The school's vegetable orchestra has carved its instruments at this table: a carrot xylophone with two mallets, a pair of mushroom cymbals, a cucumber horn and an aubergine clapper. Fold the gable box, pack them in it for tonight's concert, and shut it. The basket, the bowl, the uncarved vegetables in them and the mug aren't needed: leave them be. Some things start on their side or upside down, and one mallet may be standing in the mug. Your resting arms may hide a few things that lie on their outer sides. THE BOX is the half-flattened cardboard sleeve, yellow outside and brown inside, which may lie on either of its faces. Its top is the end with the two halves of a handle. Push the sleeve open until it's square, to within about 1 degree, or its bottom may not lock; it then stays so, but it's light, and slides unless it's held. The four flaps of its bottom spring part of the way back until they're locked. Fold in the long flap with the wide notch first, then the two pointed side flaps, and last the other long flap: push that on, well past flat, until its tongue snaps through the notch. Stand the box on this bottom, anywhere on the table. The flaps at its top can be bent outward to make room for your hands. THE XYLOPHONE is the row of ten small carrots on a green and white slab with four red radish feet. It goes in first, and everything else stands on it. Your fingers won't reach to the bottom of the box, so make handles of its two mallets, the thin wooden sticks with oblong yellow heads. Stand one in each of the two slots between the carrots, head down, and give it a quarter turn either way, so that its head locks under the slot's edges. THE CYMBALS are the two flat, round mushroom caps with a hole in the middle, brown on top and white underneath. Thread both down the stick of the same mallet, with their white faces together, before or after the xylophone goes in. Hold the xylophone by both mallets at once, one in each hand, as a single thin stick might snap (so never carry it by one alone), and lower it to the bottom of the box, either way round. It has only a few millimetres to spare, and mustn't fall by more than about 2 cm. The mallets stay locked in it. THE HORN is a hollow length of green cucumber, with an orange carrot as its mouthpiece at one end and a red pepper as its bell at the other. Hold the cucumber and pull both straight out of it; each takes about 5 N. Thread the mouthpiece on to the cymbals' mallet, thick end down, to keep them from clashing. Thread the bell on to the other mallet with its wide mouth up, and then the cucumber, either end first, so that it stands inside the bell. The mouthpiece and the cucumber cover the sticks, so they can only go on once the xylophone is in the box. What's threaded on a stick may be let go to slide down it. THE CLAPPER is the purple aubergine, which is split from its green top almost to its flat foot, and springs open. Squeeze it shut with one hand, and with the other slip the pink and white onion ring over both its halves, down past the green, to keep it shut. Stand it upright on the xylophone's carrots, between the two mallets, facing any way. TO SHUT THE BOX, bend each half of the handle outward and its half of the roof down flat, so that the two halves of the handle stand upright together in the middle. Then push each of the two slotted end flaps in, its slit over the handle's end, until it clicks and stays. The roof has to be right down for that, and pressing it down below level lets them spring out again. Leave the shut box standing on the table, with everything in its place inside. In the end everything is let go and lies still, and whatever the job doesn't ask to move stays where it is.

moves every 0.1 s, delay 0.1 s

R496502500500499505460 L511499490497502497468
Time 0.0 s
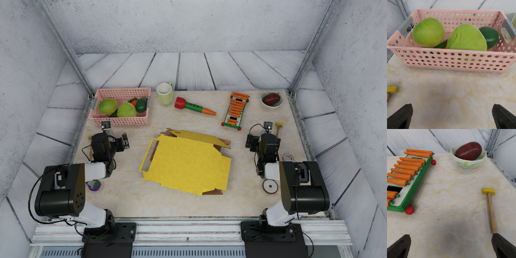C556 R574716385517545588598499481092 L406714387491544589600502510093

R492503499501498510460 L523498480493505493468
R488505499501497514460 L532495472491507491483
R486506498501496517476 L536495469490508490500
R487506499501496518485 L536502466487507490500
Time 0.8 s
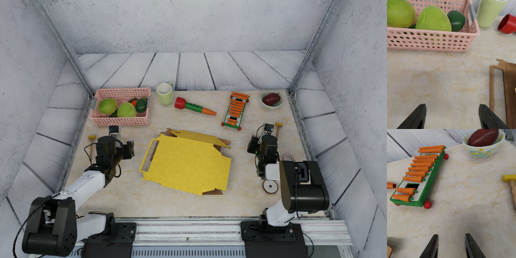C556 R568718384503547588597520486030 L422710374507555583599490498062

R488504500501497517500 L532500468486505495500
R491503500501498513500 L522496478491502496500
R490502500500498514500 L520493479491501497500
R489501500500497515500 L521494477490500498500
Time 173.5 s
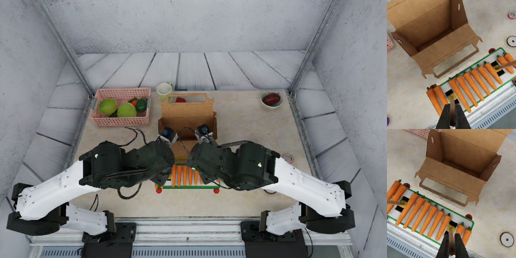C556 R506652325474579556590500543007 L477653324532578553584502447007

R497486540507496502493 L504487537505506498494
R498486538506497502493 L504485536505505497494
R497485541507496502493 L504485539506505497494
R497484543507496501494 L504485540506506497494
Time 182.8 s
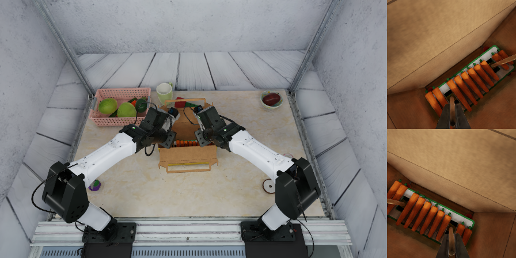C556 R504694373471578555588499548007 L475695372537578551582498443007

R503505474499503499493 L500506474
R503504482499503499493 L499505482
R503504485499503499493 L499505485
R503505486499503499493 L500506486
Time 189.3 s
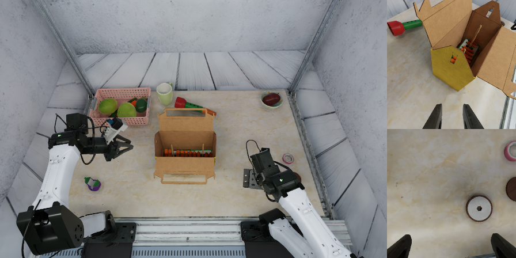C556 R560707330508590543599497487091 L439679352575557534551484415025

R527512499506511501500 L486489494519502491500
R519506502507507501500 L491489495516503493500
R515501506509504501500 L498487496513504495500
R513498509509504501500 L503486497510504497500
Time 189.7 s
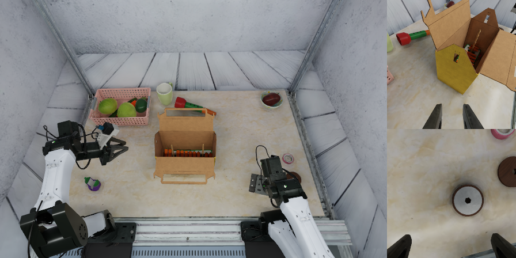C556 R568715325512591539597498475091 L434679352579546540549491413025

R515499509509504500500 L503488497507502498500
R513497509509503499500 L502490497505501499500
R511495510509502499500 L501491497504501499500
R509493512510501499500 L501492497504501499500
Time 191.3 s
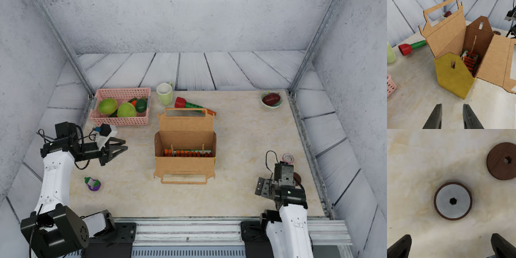C556 R575721324514591540594500466091 L435676351582541541546497411025

R503493506504500499500
R502494504
R501495502
R500496502
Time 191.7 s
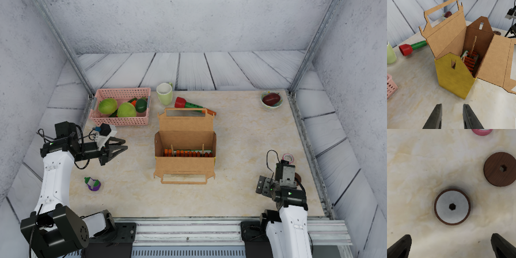C556 R576720325515589543594500466091 L435676351581541541546497411025

R500498501
hold
hold
hold
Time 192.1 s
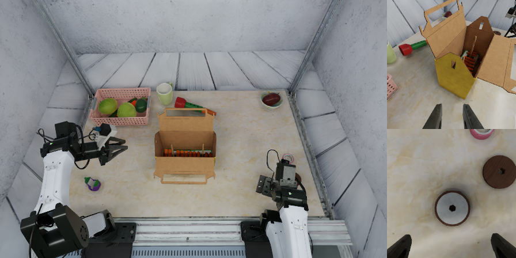C556 R576719326515589544594500466091 L435676351582541541546497411025

R502513506
R505526513
R504528512
R504532512
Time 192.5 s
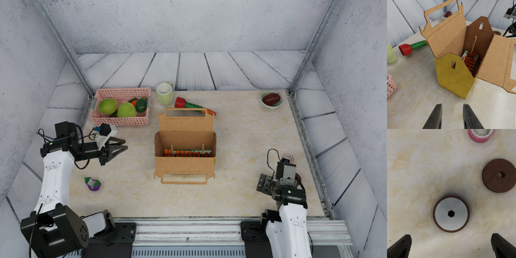C556 R577722328516589543594500465091 L435676351582541541546497411025

R504529516
R504527513
R502523508
R501515506
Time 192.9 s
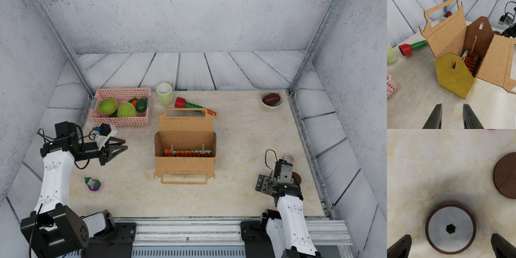C556 R578731331515590541594500465091 L435676351582541541546497411025

R500513503
R499512500
R499511497
R498509495498500500460
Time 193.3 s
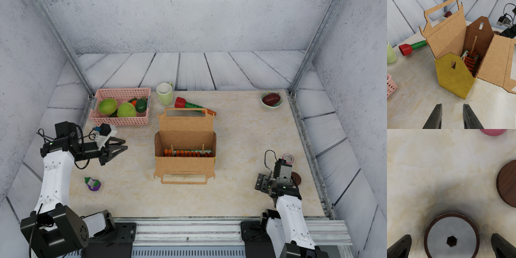C556 R579732333516588545594500466091 L435676351582541541546497411025

R498509494498500500460
R498510493497500500460
R498510493497501501460
R498508494497500501460
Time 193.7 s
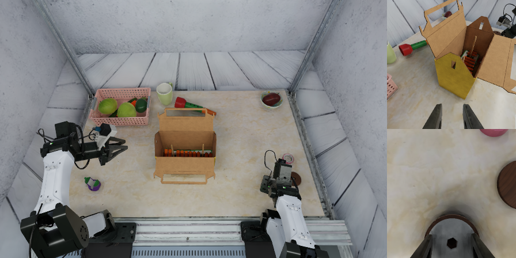C556 R579733333516587546594501466034 L435676351582541541546497411025

R498508493497500501475
R499508492496501500493
R499508491496501500500
R499507491496501500500
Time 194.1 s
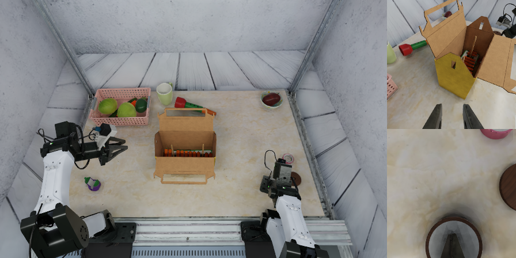C556 R579733334516587547594501466000 L435676351582541541546497411025

R499507491496501500500
R499494491496501500500
R499481491496501501500
R499469491496500501500
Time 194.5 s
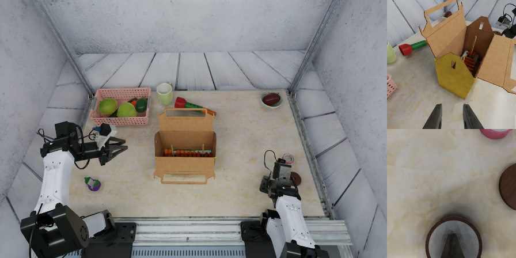C556 R579733333516588546594501466000 L435676351582541541546497411025

R500459497
R501466501
R500481499
R499492497
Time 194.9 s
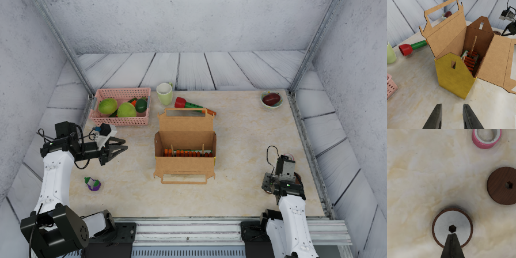C556 R578724332516588544594500466000 L435676351582541541546497411025

R500493499
R501491503
R501490505
R501490506
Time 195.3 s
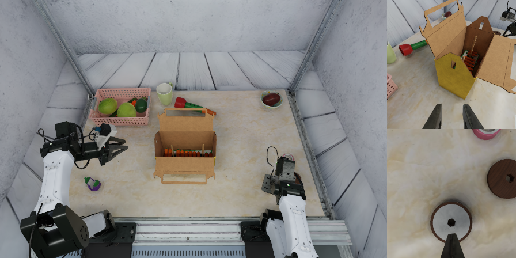C556 R578724330515590541594500466000 L435676351582541541546497411025

R501491506
R500495503
R500498501
hold
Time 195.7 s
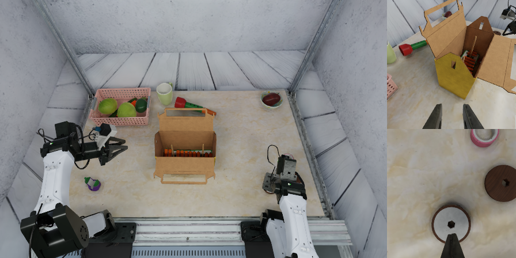C556 R579722332516589543594500466000 L435676351582541541546497411025

hold
R500503501500500500540
R500506501500501500540
R500509501500501500540
R500512502501500500540
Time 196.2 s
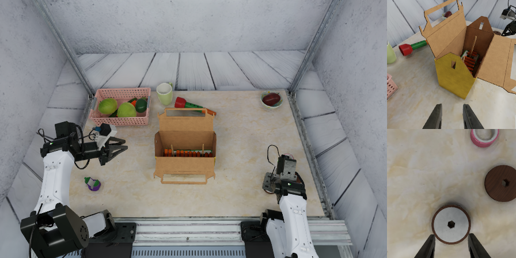C556 R579722332516589543594500466042 L435676351582541541546497411025

R500515500500500500540
R499518499499500500528
R499518500499500500511
R499518500
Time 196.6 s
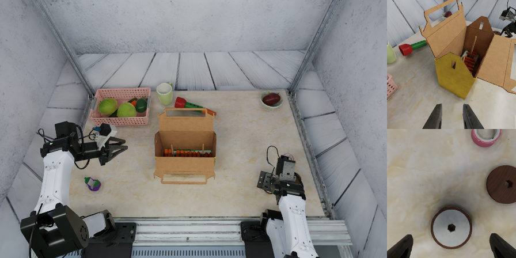C556 R579725332516589544594500466089 L435676351581541541546497411025

R499520500
R499521500
R499520500
R499518501
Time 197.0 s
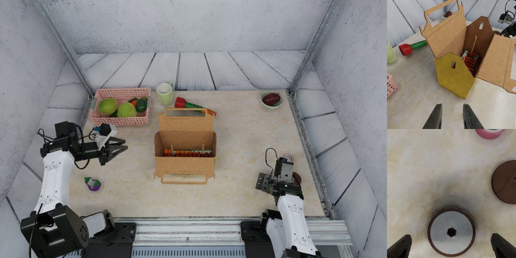C556 R579729332516589543594500466091 L435676351581541541546497411025

R499515501
R499515501
R499512500
R499512499
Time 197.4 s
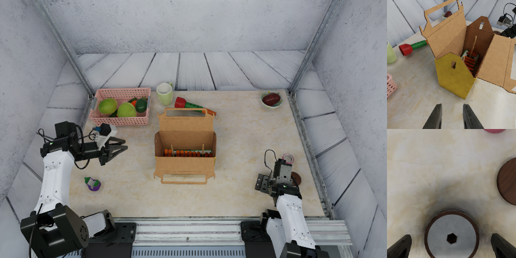C556 R579732332516589543594500466091 L435676351581541541546497411025

R499513499
R499513498
R499512497
R499508498
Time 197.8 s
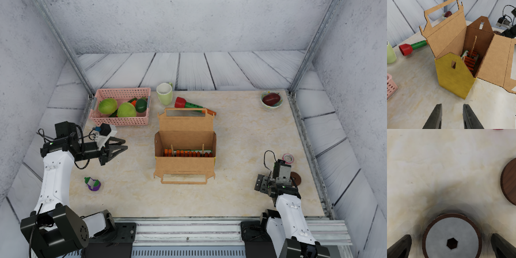C556 R579734333516589543594500466091 L435676351581541541546497411025

R498507498500501500460
R498507497499501500460
R498508496499501500460
R499507496499501501460
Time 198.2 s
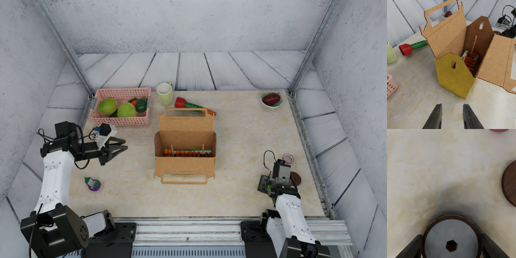C556 R579734333516588545594500466065 L435676351581541541546497411025

R499507495498501501460
R499507494498500501460
R498507493
R498507493
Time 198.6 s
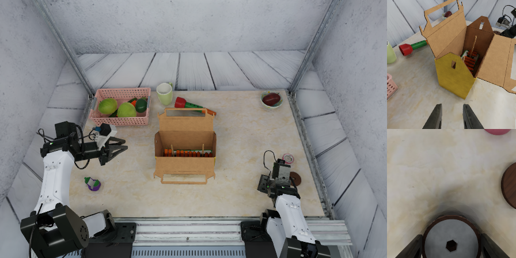C556 R579734334516587546594500466065 L435676351581541541546497411025

R498507493497500501490
R498508493497500501490
R498508493497500501490
R498507493497500501490
R498507493497500501490
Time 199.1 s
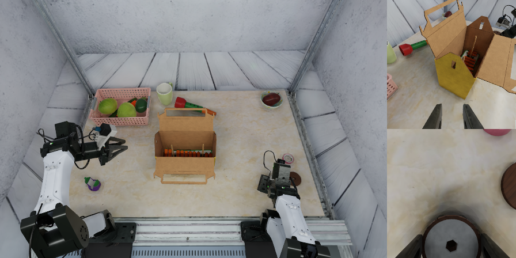C556 R579734334517587546594500466065 L435676351581541541546497411025

R498508493497500501490
R499507493497500501490
R499507493497500501490
R498507493496500501490
R498507493496500501490
R498507493496500501490
R497485492496500501490
R495463492496499501490
R481448492496496501490
R469439496498492501490
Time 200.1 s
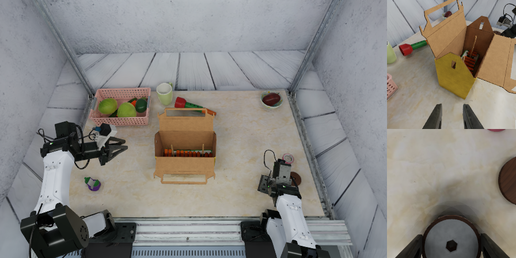C556 R578730333515588544594500467065 L435676351581541541546497411025

R457446489495489501490
R456453483492491500490
R457455482493492499490
R460454484495494498490
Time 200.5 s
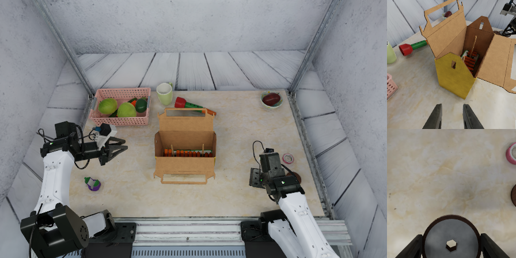C556 R561711333504588547599502487065 L435676351581541541546497411025

R463452487497495497490
R464450490499495497490
R464449492500494497490
R463449493502493497490
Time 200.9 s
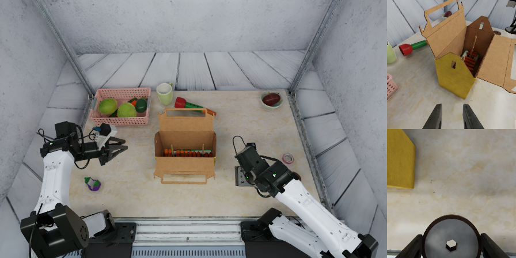C556 R544696330497590543600502503065 L435676351581541541546497411025

R467457496503494497490
R471465500503495497490
R477472503503496498490
R473478508503494498490
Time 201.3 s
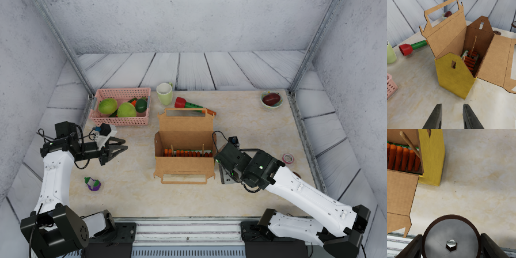C556 R529685329493590543599500515065 L435676351581541541546497411025

R469483512503493499490
R466486515503492499490
R463489518504491500490
R459491520504489501490
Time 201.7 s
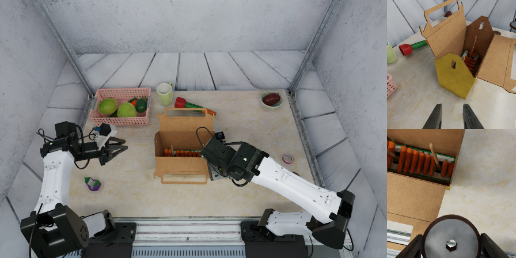C556 R520683332492591542598498521065 L435676351581541541546497411025

R456492520504488502490
R466491515503490502490
R465491515503490503490
R463490516503489503490
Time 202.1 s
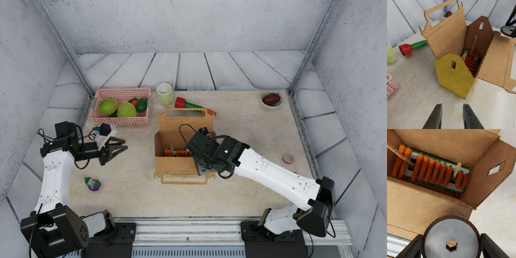C556 R509684338490591541595497530065 L435676351581541541546497411025

R455492519504488503490
R465493515503490503490
R464493514503490503490
R463491514503489503490
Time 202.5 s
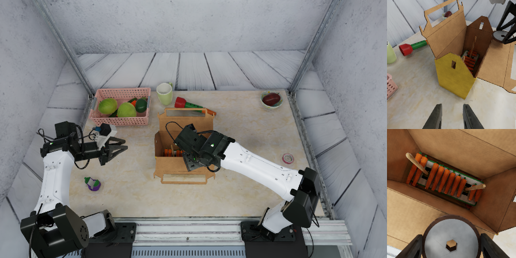C556 R499685342486590541592497538065 L435676351581541541546497411025

R459490517504489503490
R464492514503490502490
R471494513503492502490
R477493512503494502490
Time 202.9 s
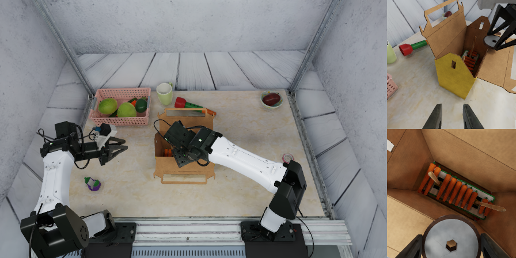C556 R490686347482590540589498545065 L435676351581541541546497411025

R481493512503495502490
R483493511502496502490
R485493511502497503490
R487493510502497503490
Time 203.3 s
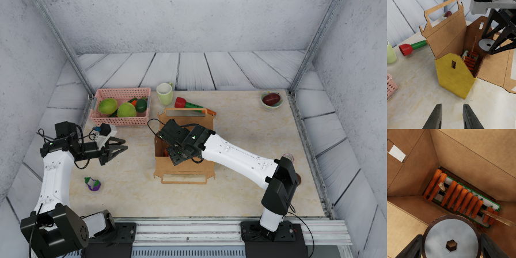C556 R484687349480590540587497549065 L435676351581541541546497411025

R489493508502498502490
R492494507502498502490
R494497507502499502490
R496498506502499502490
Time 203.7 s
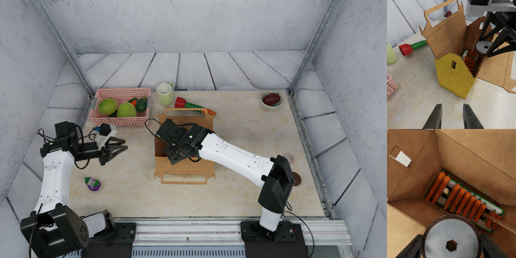C556 R482688350479590539586498551065 L435676351581541541546497411025

R497499505
R498499504
R499498504
R499497504
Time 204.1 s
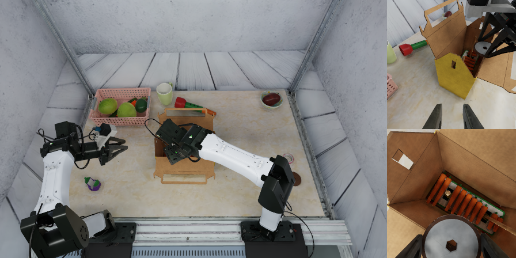C556 R481688351478589540586498551065 L435676351581541541546497411025

R499497503
R500498503
R499498502
R499498502
